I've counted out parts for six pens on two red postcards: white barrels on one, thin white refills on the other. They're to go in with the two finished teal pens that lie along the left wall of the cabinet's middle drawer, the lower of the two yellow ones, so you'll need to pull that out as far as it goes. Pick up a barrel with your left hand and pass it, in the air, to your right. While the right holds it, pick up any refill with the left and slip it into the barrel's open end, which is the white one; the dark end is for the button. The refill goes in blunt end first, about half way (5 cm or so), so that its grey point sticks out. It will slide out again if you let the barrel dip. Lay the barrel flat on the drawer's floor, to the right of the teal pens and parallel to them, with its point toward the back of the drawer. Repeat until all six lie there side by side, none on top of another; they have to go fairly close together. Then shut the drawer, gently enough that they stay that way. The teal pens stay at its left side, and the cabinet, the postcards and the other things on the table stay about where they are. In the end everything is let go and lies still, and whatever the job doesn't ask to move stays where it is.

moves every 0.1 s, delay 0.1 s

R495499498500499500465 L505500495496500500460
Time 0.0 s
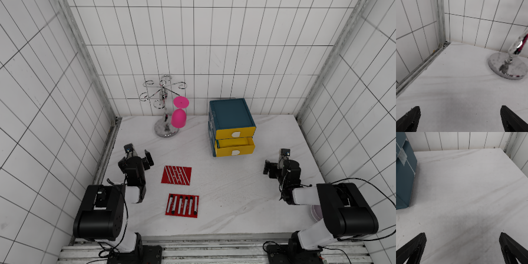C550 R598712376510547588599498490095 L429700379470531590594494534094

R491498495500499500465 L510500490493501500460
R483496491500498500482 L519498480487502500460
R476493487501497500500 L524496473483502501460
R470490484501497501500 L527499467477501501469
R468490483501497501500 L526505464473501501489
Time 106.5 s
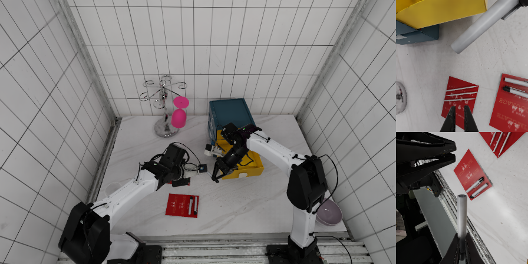C550 R519687341441570460550571549009 L493695352538583541518536409009

R500502500 L482522503470459491500
L483522504472457492500
L485522503473456493500
L486521504474455495500
L485521505475454497500
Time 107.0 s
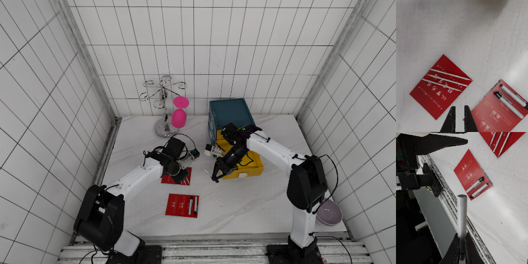C550 R519687341441570460550571549009 L487703355528592529564504423009

L484522506477453499500
L484523505478452501500
L485523505479451502500
L485523505480450504500
L486523505482450505500
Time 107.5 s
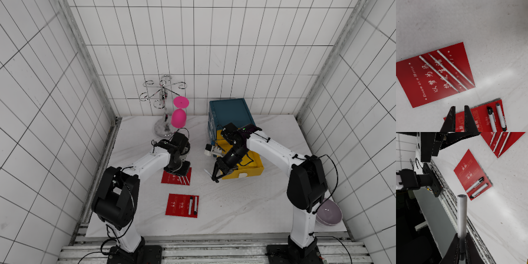C550 R519687341441570460550571549009 L485710359519597518592489463009

L486523505482450507500
L486525503484454508500
L487527501486458508500
L486530496490470507500
L487531493492480506500
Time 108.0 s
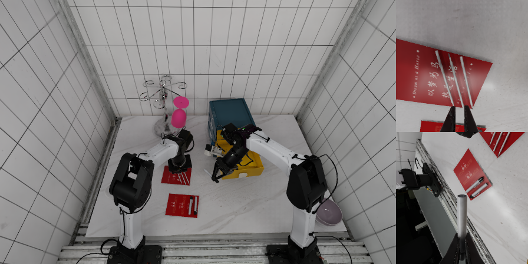C550 R519687341441570460551571549009 L484718365508599508598491518009

L488522493495488505500
L489516493496493504500
L489511493497495504500
L489510493496497504500
L489510492496497504500
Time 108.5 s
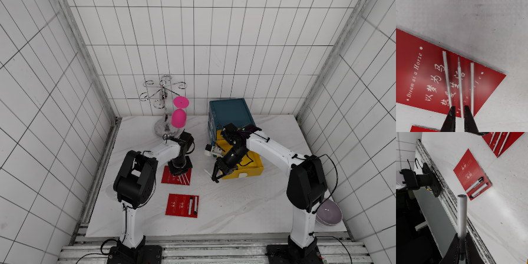C550 R519687341441570460551571549009 L484723365504600505594494533009

L489510491496498504500
L490509492496498503500
L493506494497499502500
L497503497
L499501497
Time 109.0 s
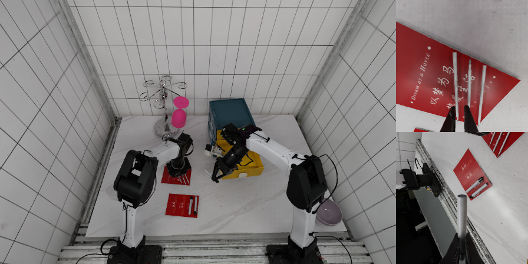C550 R519687341441570460551571549009 L481725364502600503593497536009

L499500497
L500500497
L500500498
hold
hold
hold
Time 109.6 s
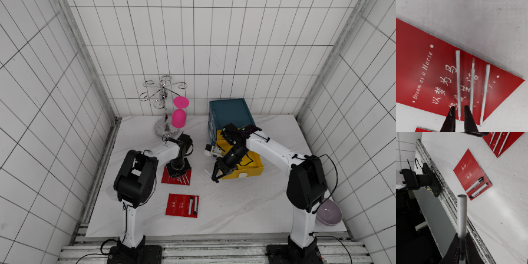C550 R519687341441570460551571549009 L481725363501600502593498536009

L500504499499500501500
L500509497497500501500
L499511497497500502500
L499511497497500502500
L500506499
L500503499
L500503499
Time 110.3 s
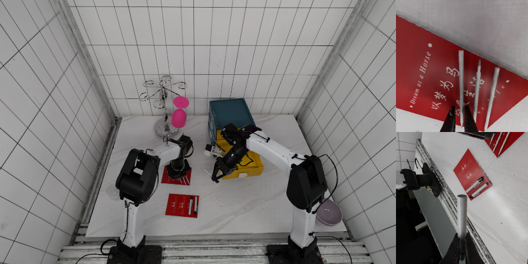C550 R519687341441570460551571549009 L480728362500600499593500536009

L500503499
L500503499
L500503500
L500503500499500500491
L499503500499500500491
L499503499
L500503499
L500503499
L500503499
L500503499
L501494501502500499498
L502484504505500498498
L502477504506505497498
L502470505507509497498
L504466505511522495498
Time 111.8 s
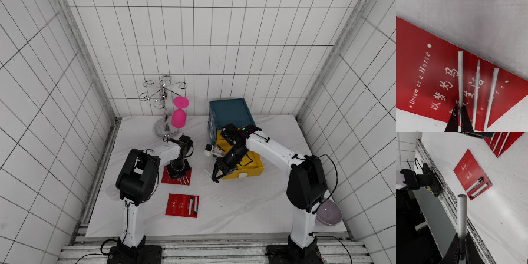C550 R519687341441570460551571549009 L480728362500600499594500535002

L506464506514533493498
L507465507518542492498
L510467511521547491498
L512468513523550492498
L514467515525552492498
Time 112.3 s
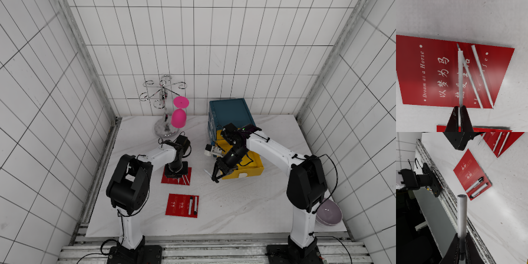C550 R519687341441570460551571549009 L480722360504600507600496502002

L515466517527552494498
L516464518528552494498
L516463518530552496498
L516462518531551497498
L517461517533551499498
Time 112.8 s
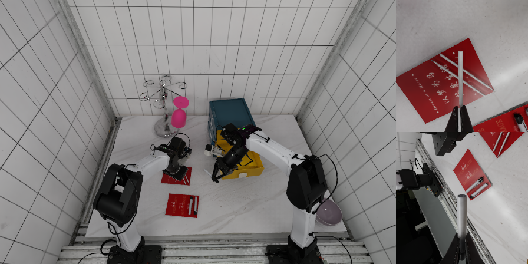C550 R519687341441570460551571549009 L481717361516596522581500441002

L518459518534550500498
L518457518536550501498
L518455518537549502498
L518453517538548504498
L519452517540547505498
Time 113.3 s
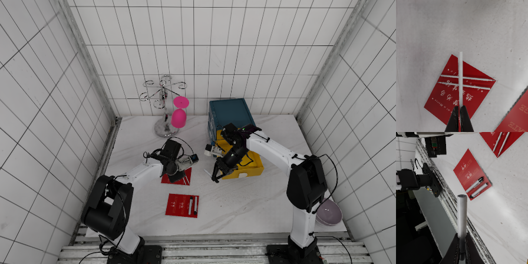C550 R519687341441570460551571549009 L483711362527589536536525410002

L520449516541546507498
L520447515542545508498
L520443515542543509498
L521440514542541510498
L523444508538534508498
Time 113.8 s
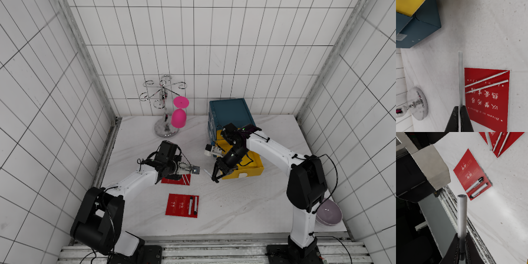C550 R519687341441570460551571549009 L486702365537579549484557420002

L525448503533529506498
L526458495525520502498
L527464491519514499498
L520469494514508497498
L513471500512505496498
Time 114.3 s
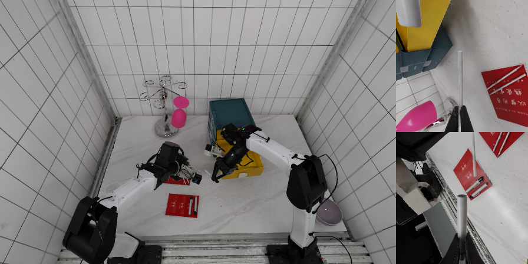C550 R519687341441570460551571549009 L492695363543571555459570442002

L508471505511503495498
L507471505511503494498
L508471505510503494498
L508471505510503494498
L508474504509503495498
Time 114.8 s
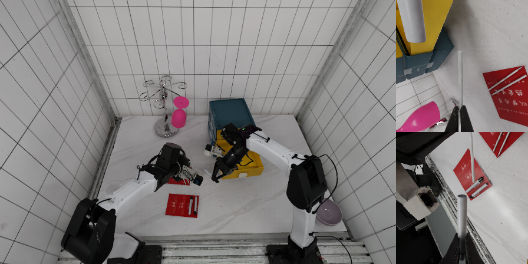C550 R519687341441570460551571549009 L493694363543570557458572444002

L507482503506503496498
L506490501503503497498
L504496500
L503498500
hold
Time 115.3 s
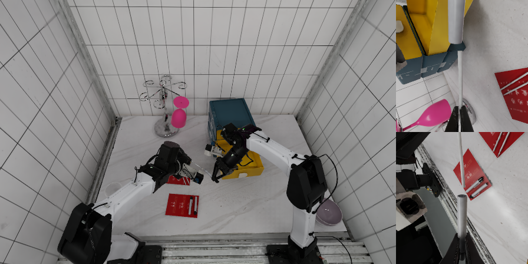C550 R519687341441570460551571549009 L495688364547564560460577450002

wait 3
L499499501
L498498501
L498498501
L498498501
hold
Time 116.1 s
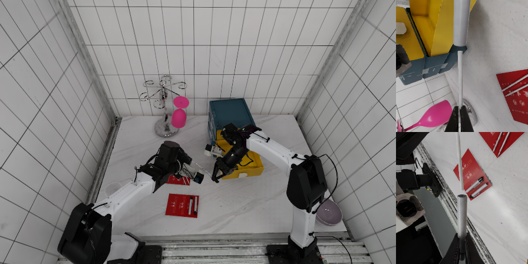C550 R519687341441570460551571549009 L495688364549563560460577451002

hold
hold
L499501499
L499502499
L499501499
L499502499
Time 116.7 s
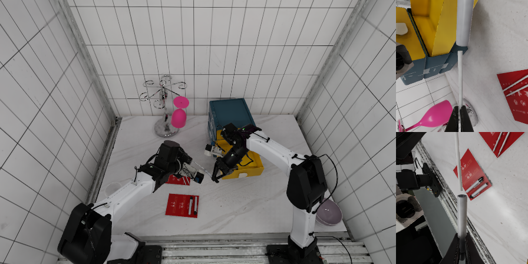C550 R519687341441570460551571549009 L495687364549563560460577451002

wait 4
L502500499
L504500497500501501498
L506500496500502501498
L507500495
L508500495501503500498
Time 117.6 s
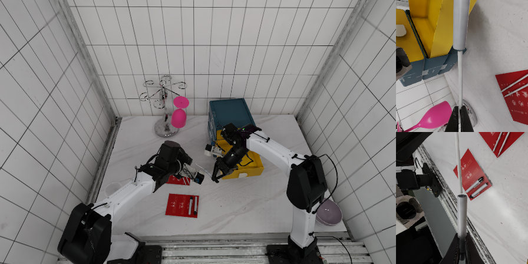C550 R519687341441570460551571549009 L496688363549564559459577451002

L508500495
L507500496501502500498
L508500495501503500498
L508500495
L508500495501502500498
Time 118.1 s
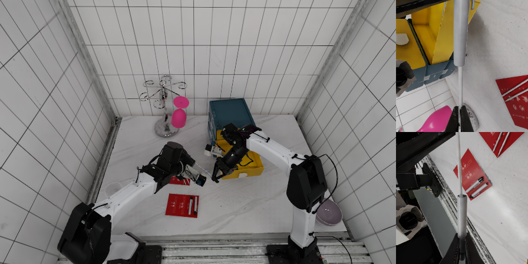C550 R519687341441570460551571549009 L499688361551564557457577452002

L508500495501503500498
L508501495
L507500496501502500498
L508500495501502500498
L507500495501502500498
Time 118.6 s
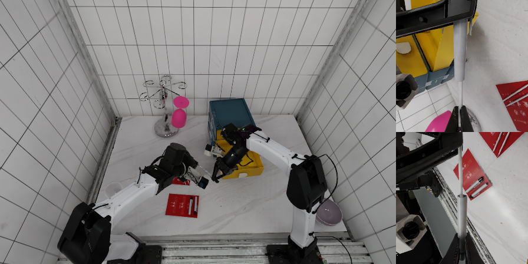C550 R519687341441570460551571549009 L502688359553564556455577454002

L507500495
L507500495501502500498
L507500495501502500498
L506500496
L507500496501502500498
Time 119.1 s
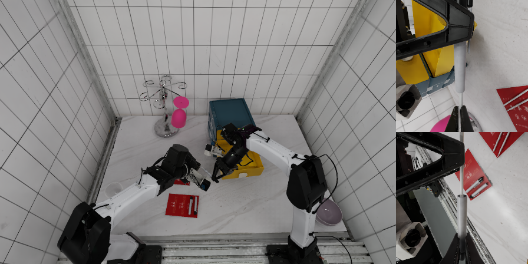C550 R519687341441570460551571549009 L505688357555564554454577456002

L507500495501502500498
L507500496
L505500497
L503500499
hold
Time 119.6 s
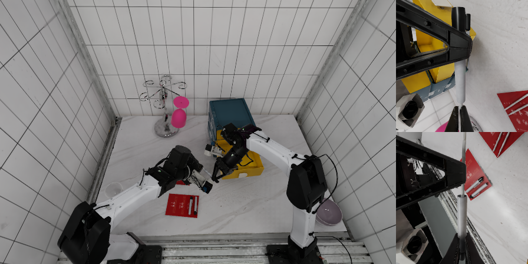C550 R519687341441570460551571549009 L507687355557564552452577457002

hold
hold
L500500501501499500514
L500500501500500500513
L500500501500500499510
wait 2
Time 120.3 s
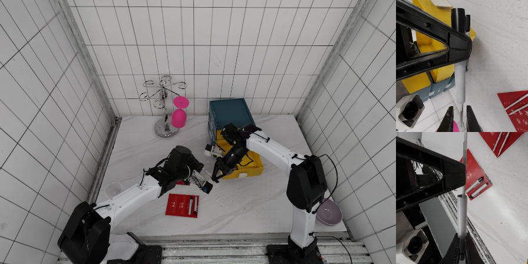C550 R519687341441570460551571549009 L507687355556564552452577457014

hold
L493495494499499499500
L486490487498499499500
L481495479487490496500
L478506474475482494500
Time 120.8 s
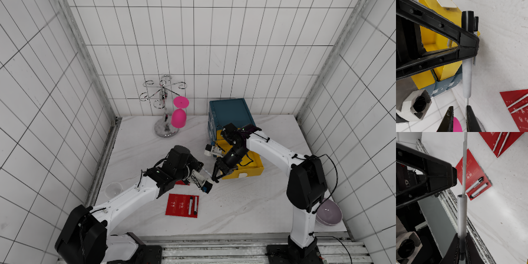C550 R519687341441570460551571549009 L506684354557562554455579458014

R503495503502502498492 L479524474465475493500
R507491505503504496492 L481532476460470493500
R514485509507508492492 L483531479460465492500
R519478513510511490492 L485529480461462493500
R525474517513514488492 L487531480462460494500
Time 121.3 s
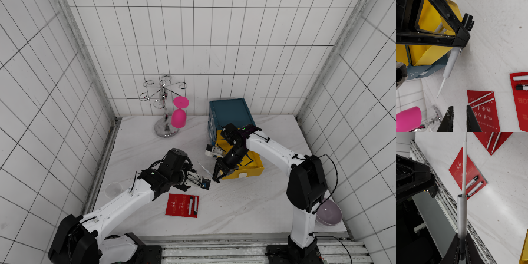C550 R520688342444574462556567548009 L500689347550574546482560422014

R529472520515517487492 L488531479462459495500
R532477522515518485492 L488531479464457496500
R533483523514518483492 L488529479466456498500
R534488524513518482492 L489529478468454499500
R534490524513519482492 L490528478469453501500
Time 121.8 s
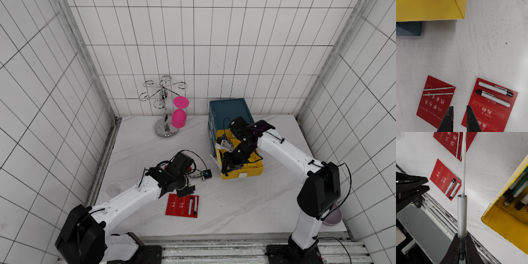C550 R530684348454587483575548545009 L498698340537587533528523407014

R535490524513519482492 L490528478471452502500
R536489524513519482492 L490527478472451504500
R537491525512519482492 L490527478474450505500
R537492526512519481492 L490526478476450507500
R536492525511518481492 L491526478478450509500
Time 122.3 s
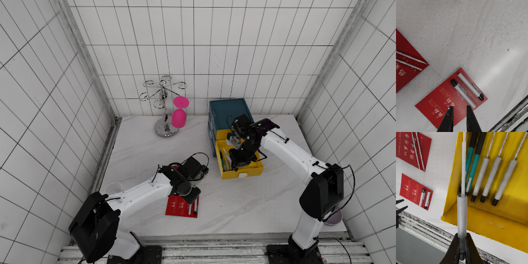C550 R541686355475597499592524532009 L498708333523595519574495433014

R535494524510518481492 L491526478480450510500
R530496521508516484492 L491528481483457511500
R526500518506514486492 L489529483487464511500
R518500513504509491492 L489530488491475509500
R512497510503506494492 L489530492495485507500
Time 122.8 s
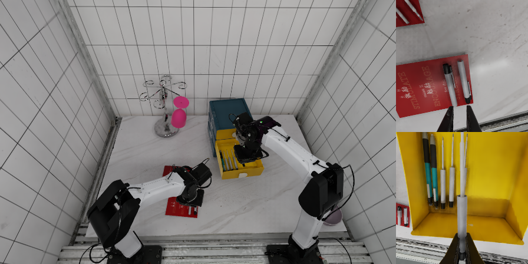C550 R550686360493599509598506518009 L498717327511599507597490477014

R508494508503504497492 L489524494497492506500
R505494508503503498492 L489517494497496506500
R504495507503503499492 L490510495498498506500
R504495507503503499492 L489508495498499506500
R503496506503502499492 L488508494497500507500
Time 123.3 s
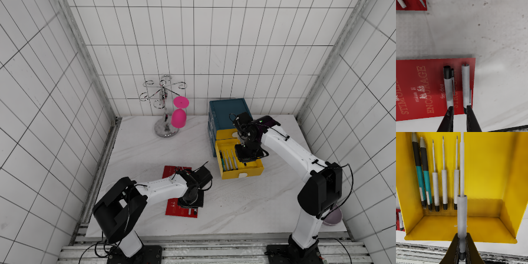C550 R552686362497599510599501515009 L498722327510599506599490490014

R502497504 L488508493497500507500
R501499502 L488507493497500507500
L490505494498500505500
L493503495499500504500
L495502496
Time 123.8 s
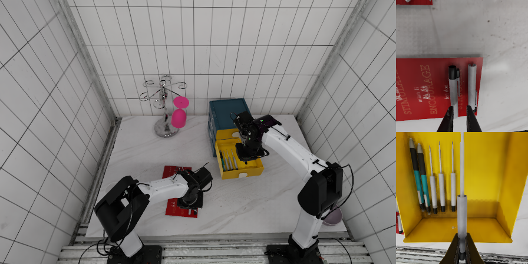C550 R553685363498599512599500513009 L496724326506600505599494491014

L498501498
hold
hold
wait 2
R500508502 L499506499498500501500
R501517505500501500492 L497511497496500503500
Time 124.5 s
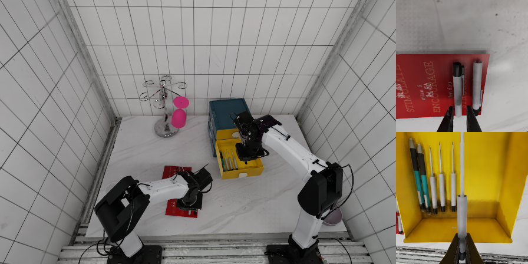C550 R553685363498599512599500513009 L495724325504600504599497491014

R502532508501502501492 L496515496495501504500
R502542510502502501492 L496514496495500504500
R500541511503501502492 L498508498497500502500
R496533513506500503492 L500503499
R495526512504500502492 L500503499
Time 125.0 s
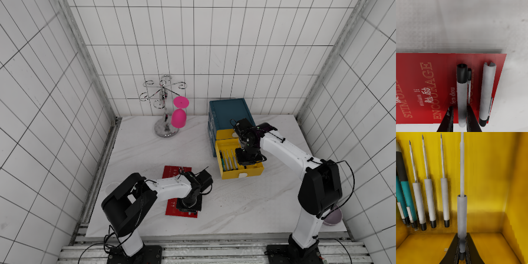C550 R554698364499599512599500511009 L494728324499600500600501491014

R496523507501499501492 L500503499
R497519504499499500492 L500503499
R500519500497499499492 L500503499
R501516498496500498492 L500503499499500500486
R501513497496500499492 L500503499499500500486
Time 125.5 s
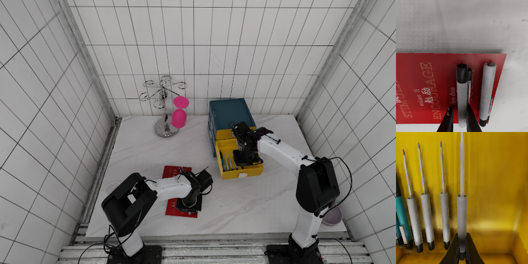C550 R553704367497599514599501511009 L494728324499600500600501491011

R501510496497499499492 L498503499499500501492
R501506496 L498503499499500501492
R501506496498499499514 L501494502502500498492
R501506496498499499506 L504485505504500495492
R501506496 L504476505505504494492
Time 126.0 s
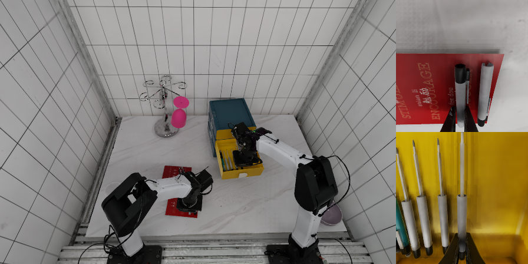C550 R553705368498599513599501511014 L494728324500600500600500491009

R501505496 L505467506506508493492
R500496497501500501500 L506463506510520492492
R500485499504500502500 L507463508513532490492
R499475498503500502500 L509464511517541490492
R499465497503500502500 L508467511519546491492
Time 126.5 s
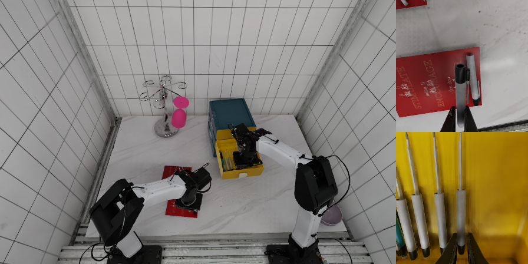C550 R554706367499599512599500511015 L495720325507600506596495473009

R499446495502500502500 L510469512521549493492
R499430491502500501500 L513469515524550493492
R496424484499497503515 L515467518527550494492
R495426475494495504515 L516466520529549494492
R486448467488488509509 L518465523531548496492
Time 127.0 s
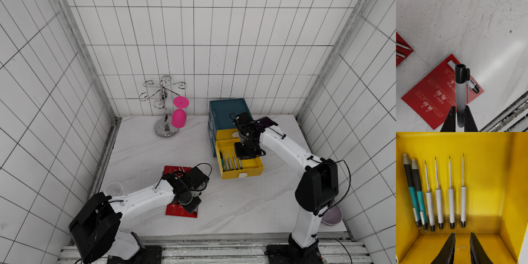C550 R553688368497599515599502511025 L497711326520596518566501425009

R476470462483482514500 L519464524532548496492
R468493459479477517500 L520463526534547498492
R462500462479475520500 L521462527535546499492
R457500466482475525500 L523460527537545500492
R454496467485475528500 L524458528539544500492
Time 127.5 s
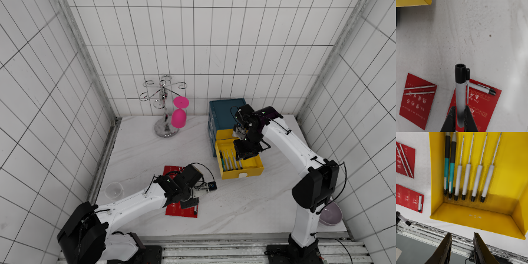C550 R545680359480598496594520527029 L501704332533589532516528405009

R453496468487475530500 L524457529540543501492
R453500467487475531500 L524455531542542502492
R454505469488477532500 L526454531543540503492
R454505472490478532500 L527454530543538503492
R459501477493482529500 L528462527536531501492
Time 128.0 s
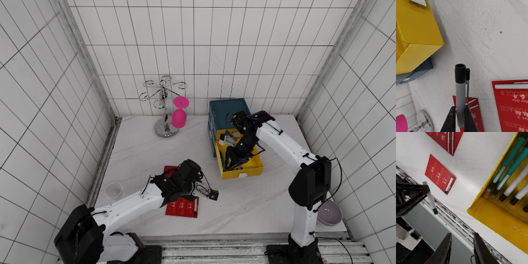C550 R534682350458587474576549542029 L505697340543579543472557423009

R464497482496486526500 L528471526529523499492
R472497485497491519500 L523479519520515497492
R477498487498494514500 L518480513513510495492
R479500488499496510500 L513478509510507493492
R479502488499497508500 L511478507508505493492
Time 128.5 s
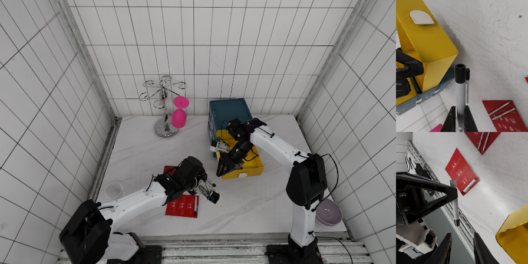C550 R524686345445574462556567548029 L511694347550570551450571450009

R481501488499498507500 L510479506507504493492
R483498490499499506500 L509480505506503493492
R487494492499500506500 L508482504505502493492
R489490494499500505500 L506485503504502495492
R491488493499500505500 L503488502503501496492
